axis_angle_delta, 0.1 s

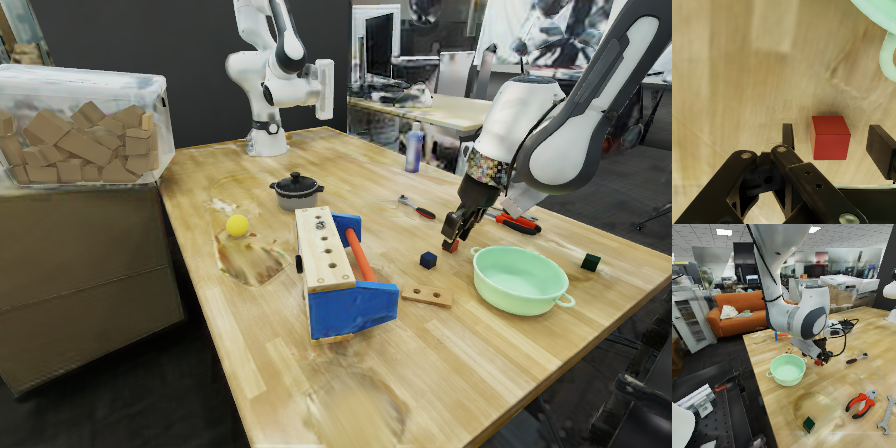R 550 5 28, 21 3 -98, -5 100 2, 57. Camera 217 594 426, 69 -53 -49, -61 -79 -1

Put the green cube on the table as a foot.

position: -0.3 0.0 1.2; rotation: 0.31 0.76 -0.57 0.2; gripper: 5.6
